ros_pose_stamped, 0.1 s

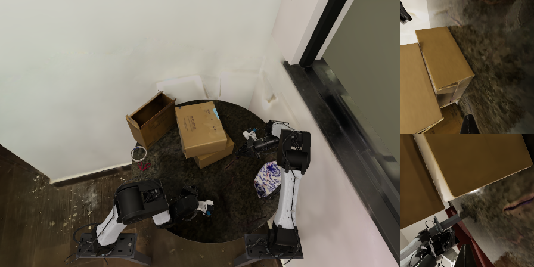R 400 -211 109, -11 86 -50, -21 -51 -84, 0. L 239 -12 91, 79 -37 -49, -42 27 -87, 0. Camera -116 -15 1114, 53 -2 -85, 0 -100 2
right_pose: {position: {x: 0.4002, y: -0.2109, z: 0.1086}, orientation: {x: -0.862, y: 0.064, z: 0.100, w: 0.492}}
right_gripper: {position: 0.0000}
left_pose: {position: {x: 0.2394, y: -0.0118, z: 0.0906}, orientation: {x: -0.439, y: 0.744, z: -0.417, w: 0.285}}
left_gripper: {position: 0.0000}

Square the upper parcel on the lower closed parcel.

right_pose: {position: {x: 0.4137, y: -0.2173, z: 0.1320}, orientation: {x: -0.884, y: 0.073, z: 0.081, w: 0.455}}
left_pose: {position: {x: 0.2550, y: 0.0194, z: 0.1026}, orientation: {x: -0.433, y: 0.758, z: -0.401, w: 0.279}}
